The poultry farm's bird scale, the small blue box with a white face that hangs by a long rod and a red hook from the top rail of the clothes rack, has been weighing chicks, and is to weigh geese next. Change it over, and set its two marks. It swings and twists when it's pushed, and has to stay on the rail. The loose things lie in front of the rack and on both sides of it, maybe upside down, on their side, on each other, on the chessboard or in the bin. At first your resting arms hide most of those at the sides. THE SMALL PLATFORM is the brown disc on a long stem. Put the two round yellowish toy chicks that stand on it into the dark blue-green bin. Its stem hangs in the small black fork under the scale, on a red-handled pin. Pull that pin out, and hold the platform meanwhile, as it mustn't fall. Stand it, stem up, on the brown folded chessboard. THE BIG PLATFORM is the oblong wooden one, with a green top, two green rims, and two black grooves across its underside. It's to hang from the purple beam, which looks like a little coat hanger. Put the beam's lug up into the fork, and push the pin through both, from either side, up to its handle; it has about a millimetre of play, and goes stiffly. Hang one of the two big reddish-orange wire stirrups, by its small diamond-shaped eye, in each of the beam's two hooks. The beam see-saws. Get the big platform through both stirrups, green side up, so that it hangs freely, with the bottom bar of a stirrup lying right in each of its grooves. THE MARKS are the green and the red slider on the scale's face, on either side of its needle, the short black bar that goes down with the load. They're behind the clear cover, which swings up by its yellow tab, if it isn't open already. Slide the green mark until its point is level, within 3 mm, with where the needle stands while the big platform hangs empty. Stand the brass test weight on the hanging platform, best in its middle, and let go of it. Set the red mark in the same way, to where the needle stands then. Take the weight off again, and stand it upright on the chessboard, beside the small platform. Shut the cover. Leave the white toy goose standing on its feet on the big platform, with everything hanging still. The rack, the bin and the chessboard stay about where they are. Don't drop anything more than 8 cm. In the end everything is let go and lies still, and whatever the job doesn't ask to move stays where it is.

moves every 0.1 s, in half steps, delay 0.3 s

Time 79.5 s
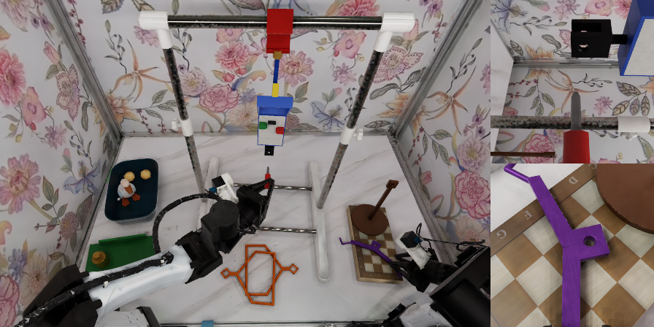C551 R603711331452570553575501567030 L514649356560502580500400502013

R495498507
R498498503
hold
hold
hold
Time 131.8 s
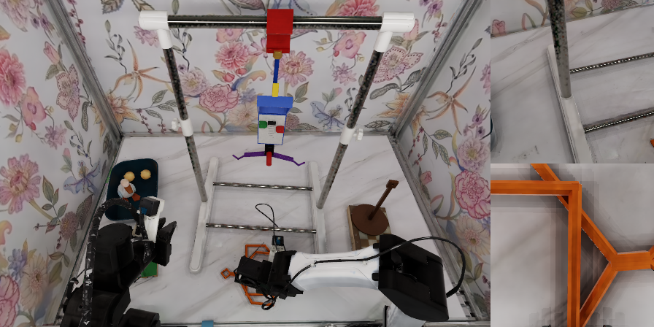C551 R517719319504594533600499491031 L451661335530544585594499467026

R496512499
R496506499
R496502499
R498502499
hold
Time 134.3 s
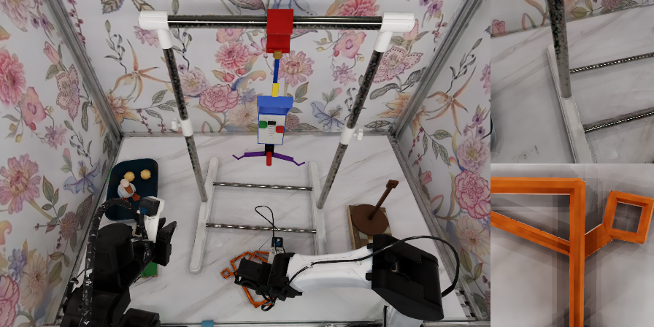C551 R517722320504594534600500491007 L451661335530544585594499467026

R496498499
R494498501
R496498502
R496498502
R496498502
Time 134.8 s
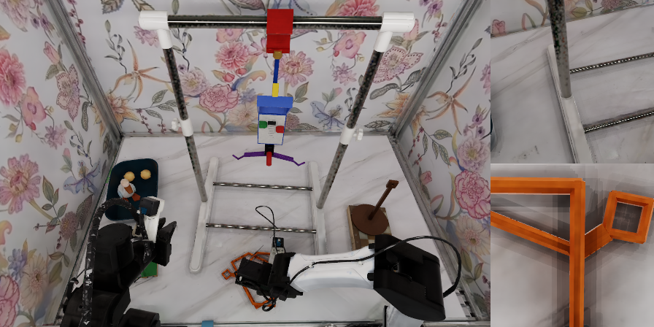C551 R518721319504594533600499491007 L451661335530544585594499467026

R496498502
R496498502
R496498502
R496498502
R496498502
R496498502
R496498502
R496498502
R496498502
R496498502
R496498502
R496498502500500500520
R496498502500500500520
R496498502500500500516
hold
R504504498
R504504498
R504480498
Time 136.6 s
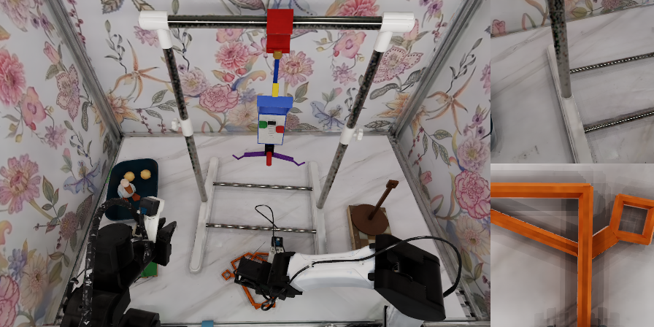C551 R517721319503594533600500491025 L451661335530544585594499467026

R504458498
R499442494496488495500
R498436489493474493500
R503460482488460486500
R506484477485452483500
R507500476485446480500
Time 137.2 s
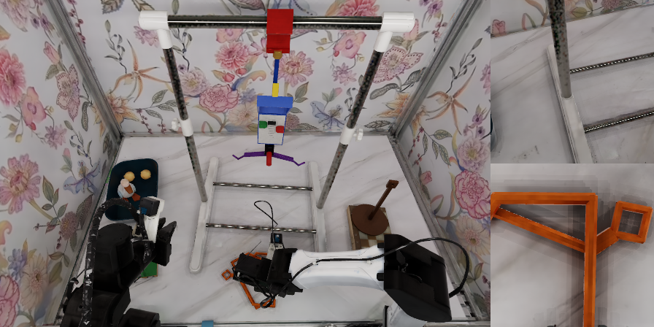C551 R515714320501594533600502492025 L451661335530544585594499467026

R502502477484444481500
R494500477484442484500
R492500477484442484500
R494502477483442483500
R494506477484442481500
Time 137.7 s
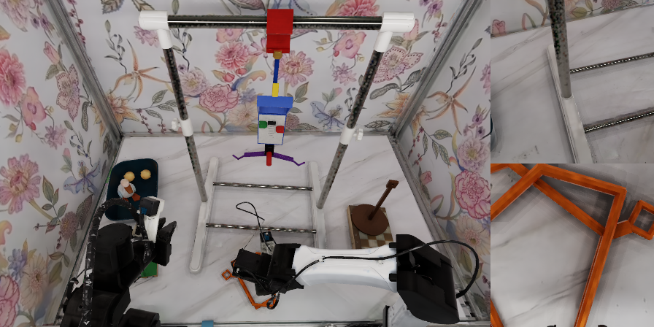C551 R515710317500596527599495516025 L451661335530544585594499467026

R496510475482442480500
R498514474482442480500
R498514474482442480500
R498512474482442480500
R496512475482442480500
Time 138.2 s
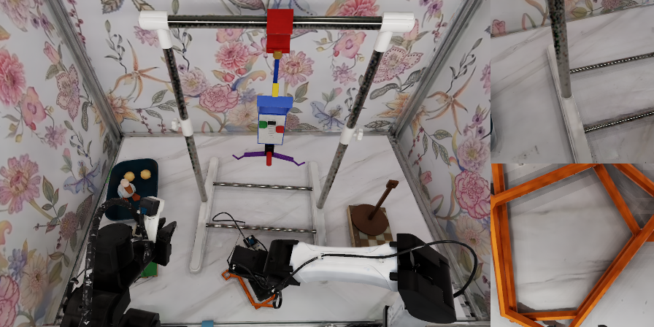C551 R512708314498598519586492550025 L451661335530544585594499467026

R497512476482442480500
R499512473482442480500
R501512471482442480500
R499512470482440480500
R499512470479442481500
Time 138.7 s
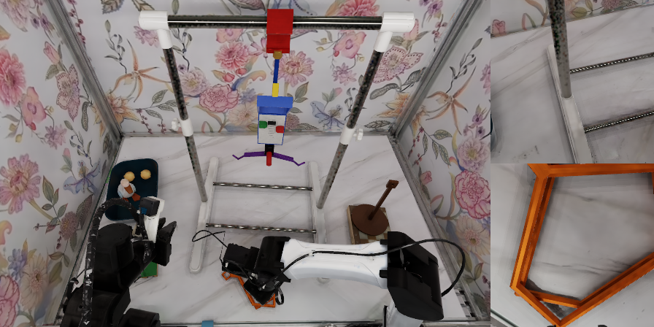C551 R509707311501599511565491575025 L451661335530544585594499467026

R503514475484456484500
R505514475484456484500
R505512472484454481500
R502512477486462485500
R502514477484462484500
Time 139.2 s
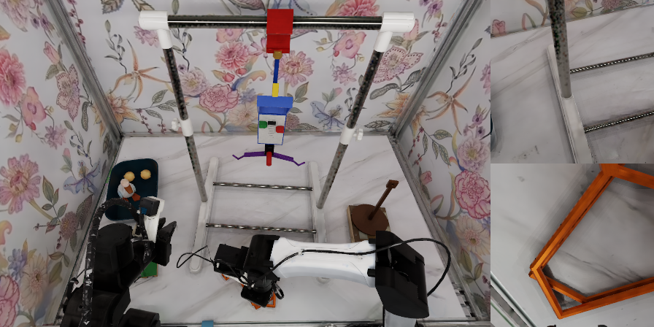C551 R507707309505600506541493591025 L451661335530544585594499467026

R507514476484460484500
R506514480486468485500
R508514481489478488500
R511514484491486489500
R510514485492492490500
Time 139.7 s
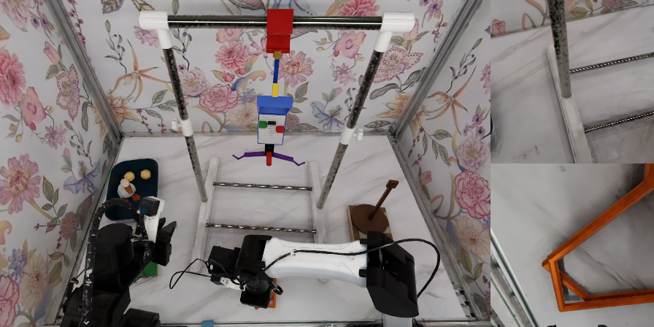C551 R506706307510599502519496598025 L451661335530544585594499467026

R507516486492494490500
R506516487493494493500
R506514487495496494500
R506508492496498495500
R506504495
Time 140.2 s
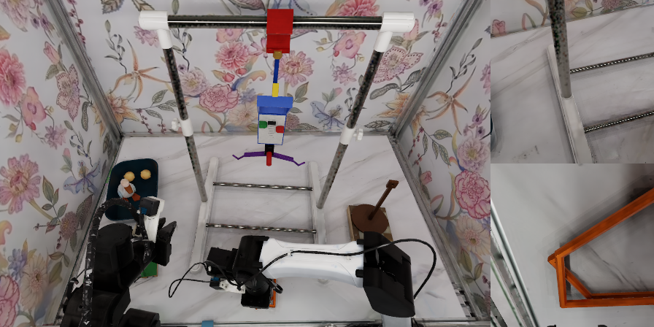C551 R506707306513599501512498599025 L451661335530544585594499467026

R506504499
hold
hold
hold
R498516499
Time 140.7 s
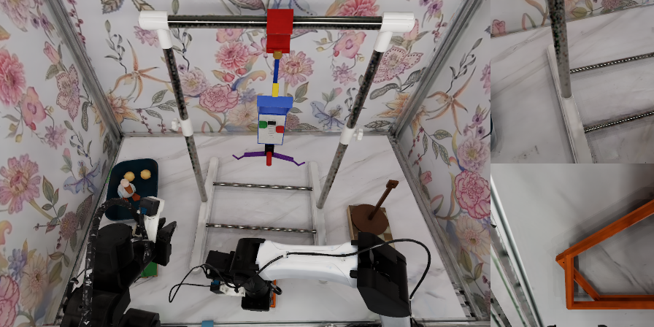C551 R507708304515599499511500599025 L451661335530544585594499467026

R498532496
R498530496
R498538496500500500500
R492534497
R492536497
R492534497
R495528497
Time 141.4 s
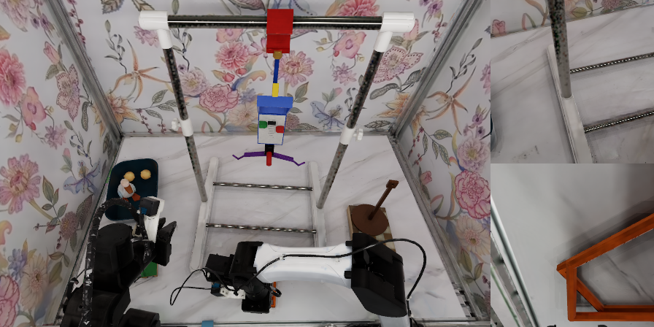C551 R507712304517599498510500599025 L451661335530544585594499467026

R496524499
R496524499
R497526498
R498526499
R498520499
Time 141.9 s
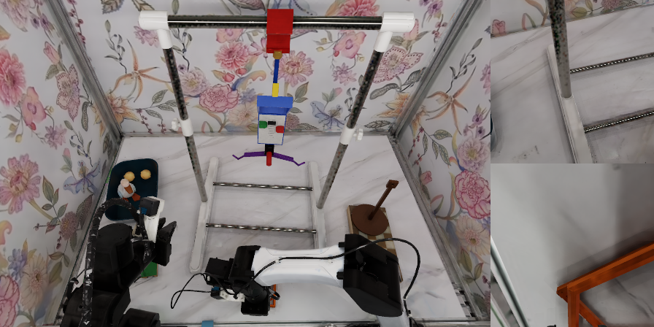C551 R507717304516599498510500600025 L451661335530544585594499467026

R498514499
R498510499
R500510497
R501508498
R501508498
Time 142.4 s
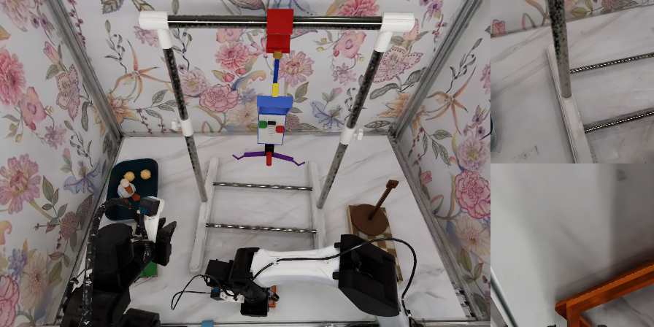C551 R507719304516599498510500600025 L451661335530544585594499467026

R501506498
hold
hold
hold
hold
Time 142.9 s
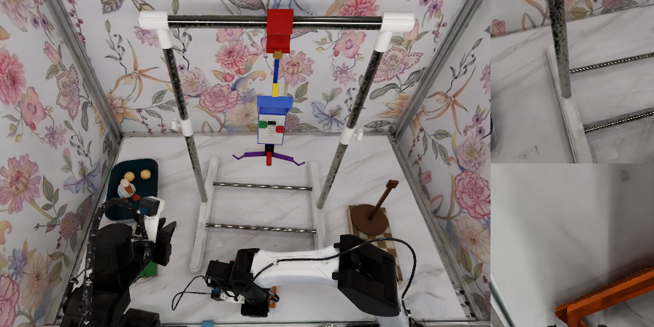C551 R507720304516599499510500600025 L451661335530544585594499467026

hold
R502504501
R500508500
R500506500
hold
